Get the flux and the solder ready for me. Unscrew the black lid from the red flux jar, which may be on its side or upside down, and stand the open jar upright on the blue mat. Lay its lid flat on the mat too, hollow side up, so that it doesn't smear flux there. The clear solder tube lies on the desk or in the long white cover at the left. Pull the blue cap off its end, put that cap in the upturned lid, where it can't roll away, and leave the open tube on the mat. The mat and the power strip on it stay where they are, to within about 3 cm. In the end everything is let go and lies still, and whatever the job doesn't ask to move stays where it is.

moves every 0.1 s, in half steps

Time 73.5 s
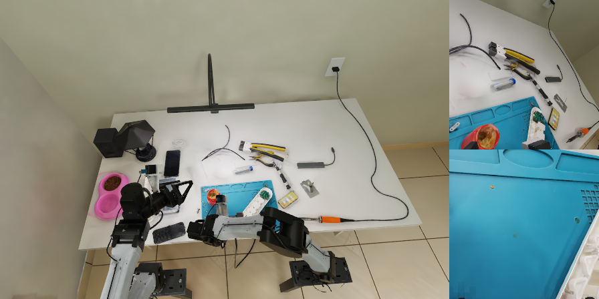C556 R509741330530570565593465495080 L466682338565527571565432466081

R479500488499496507500
R479500490497498508500
R481500494497498508500
R483500497497498508500
R484500499498500510500
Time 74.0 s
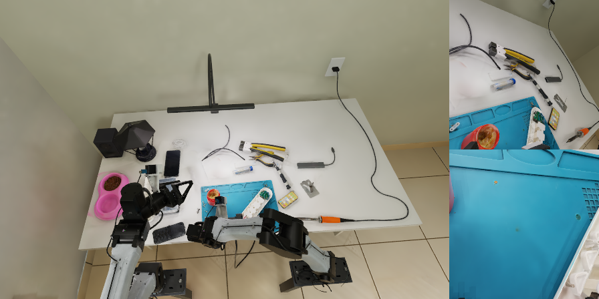C556 R508741329529570566593464496080 L466682338565527571565432466081

R485500501499500507500
R485494501499500507500
R487486500499500507500
R490464503501500506500
R496444506503500505500
R519420520506500504500
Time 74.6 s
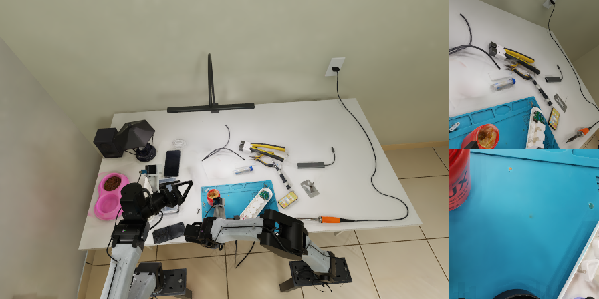C556 R506741326527574561594467499080 L466682338565527571565432466081

R546394535510500502500
R569388564499492489500
R586400585487482478500
R593434603472464465500
R594462605459446458500
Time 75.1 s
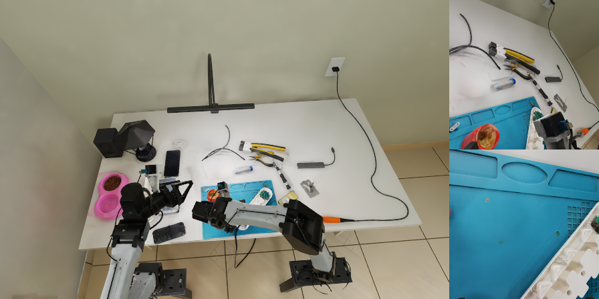C556 R513730336524583551592465515080 L466682338565527571565432466081

R581474601454428460500
R565476600454416469500
R543470601459406480500 L502502499495502498500
R528462607462400490500 L505502497489502496500
R517460612470392497500 L513508494472502494500
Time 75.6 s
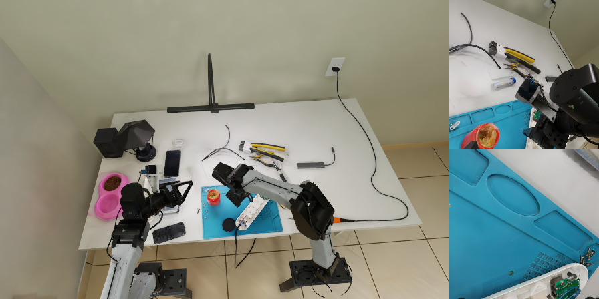C556 R522729355514595529567470568080 L466683338565529570565431468081

R517470612474386502500 L522512489459504489500
R523488607482382500500 L528514484445504487500
R523494605488378503500 L534522479435504485500
R522490599500386509500 L534530474425500488500
R519484593508392512500 L532536471421498490500
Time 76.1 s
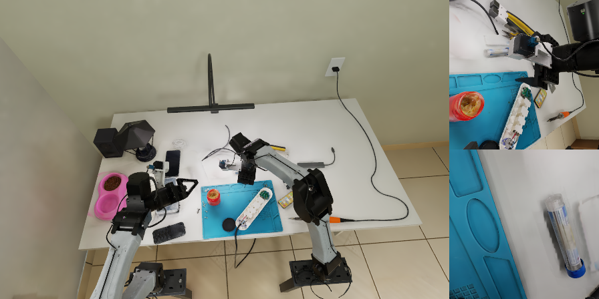C556 R521730375490598515508485599080 L471685337570545556559420491081

R520482573513416509500 L530532470425496492500
R517482556514438506500 L525530470430496494500
R518484536512464501500 L518526473445496496500
R521486525510482497500 L513520476457496499500
R527486523509496496500 L506512481470498499500
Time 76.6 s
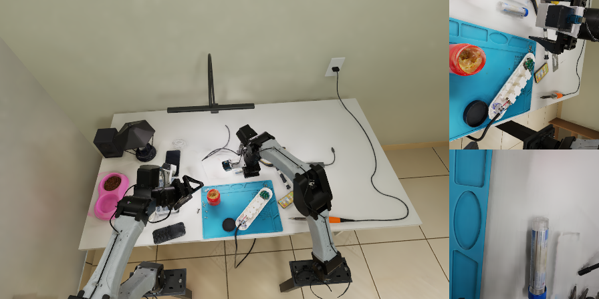C556 R519729381478597512475483595080 L475689335571558541556419517081

R529486523509504496500 L505506487482498500500
R532488524508508494500 L503502492489500501500
R534488523508508494500 L504500494491500500500
R530488521508508494500 L504498494494500501500
R524488517506506495500 L505498496
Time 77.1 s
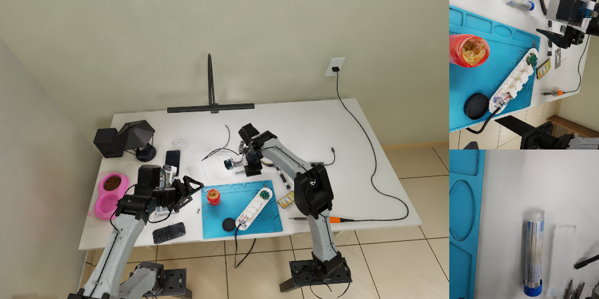C556 R521729383479597513475481595080 L475690333570560538556420523081

R514488511506504495500 L503498496
R506488504
R503488501
R500488500
R497488499
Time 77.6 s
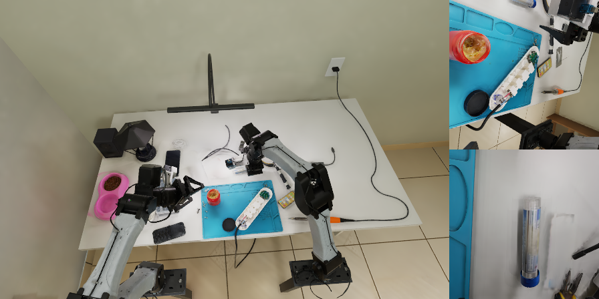C556 R523729384482597515476481595080 L475690333570561537556421524081

R497488499
R497490499
R497492499
R496496497
R499500498
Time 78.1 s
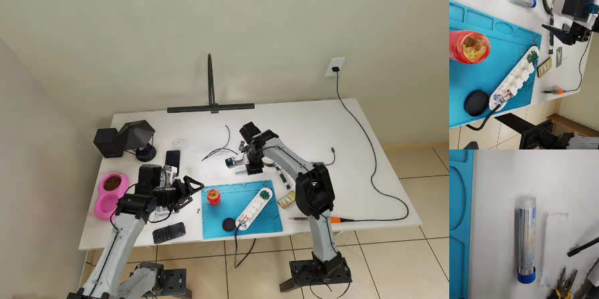C556 R523727385481597517476479595080 L476690333570561537556421524081

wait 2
R497508499496500500493
R494514501494500496493
R486530507487502491486
R482554509478502486486
R482586504467504478486
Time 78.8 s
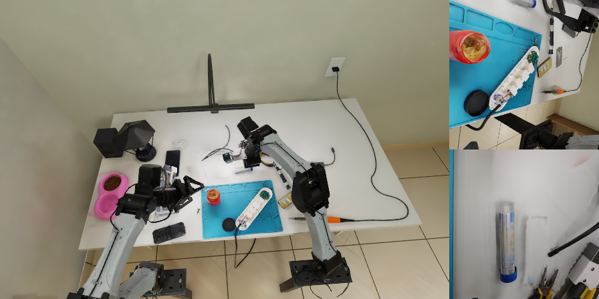C556 R520724389480596518477477594063 L476690333570561537556421524081

R486604494461504475486
R494598483463504474486
R502586477469504477487
R510580471475502481493
R513580471480502486500
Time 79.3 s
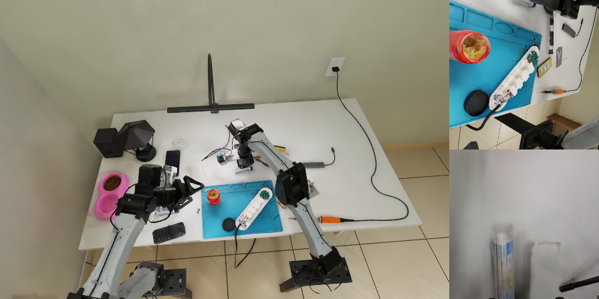C556 R516736391489599505476492597041 L476690333570561537556421524081

R509578478483502488500
R508582480486502489500
R505576487488502490500
R505572487489500492500
R504560489490500494500
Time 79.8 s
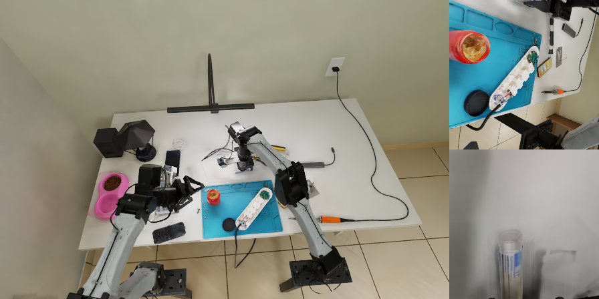C556 R517740390491600503477495597041 L476690333570561537556421524081

R505558487490500494500
R505552487490500494500
R505550487489500492500
R505546487490500494500
R505546487490500494500
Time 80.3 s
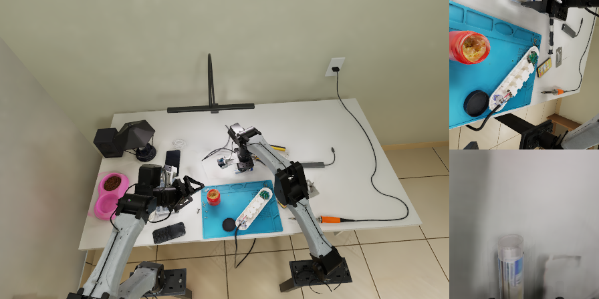C556 R517743390491600502477496597041 L476690333570561537556421524081

R505542487492500493500
R504532489493500495500
R501520493
R501506497
hold
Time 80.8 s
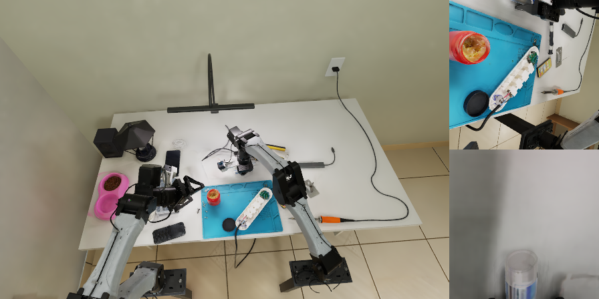C556 R517747388493600499476499597041 L476690333570561537556421524081

hold
R502502499500500500460
R502502499499500498460
R501502502500500500482
R501502502500500500485
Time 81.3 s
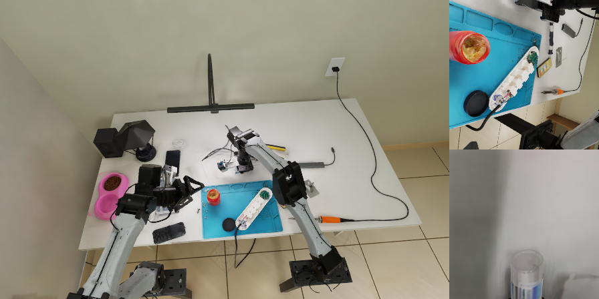C556 R517747388494600499477500597016 L476690333570561537556421524081

R501502502500500500485
R501502502500500500485
R501488502503500501490
R503474501505500502490
R506448495505510506490 L512502501
R510424488507518510490 L524506499
R516414470498552514490 L558516500497500504500
R514404460492582520490 L583526501495498504500
R510406453484610521490 L615542503494494505500
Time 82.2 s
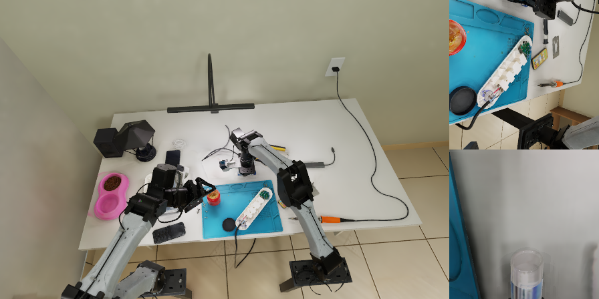C556 R521742381493600495500505600016 L488690331572562532559421519081

R508414449476628523490 L631552512495488504500
R511426446468638520490 L630552519497482499500
R513430440462642519490 L620544526501476493500
R510430439461642515490 L584528530503476492500
R508426438459642511490 L555516531505478491500
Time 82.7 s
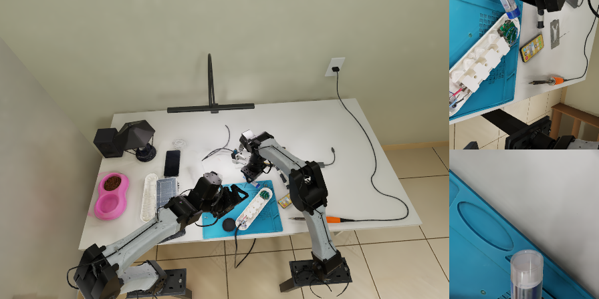C556 R527737368484598485566522572016 L513699329572563529560423520081

R506424439455642509490 L524506526503482492500
R507426441452640506490 L507504519502486495500
R508430440448640503490 L497508513499490498500
R509432437444638499490 L495512507498492501500
R508432436440636496490 L495516503498494501500
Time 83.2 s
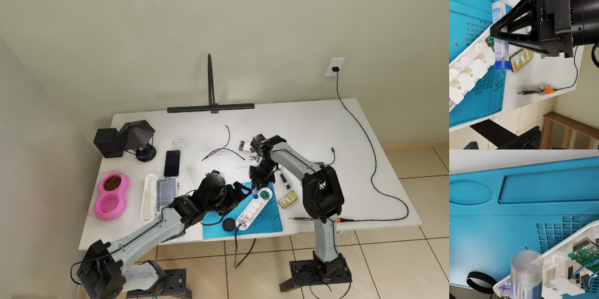C556 R531731352472593475596527490016 L516698332572560535556420522081

R508432436439634494490 L495516503499494503500
R510436439440622492490 L496516500
R508438445443610492490 L496512500
R503446461455584495490 L498508501
R504454467463564498490 L498506501
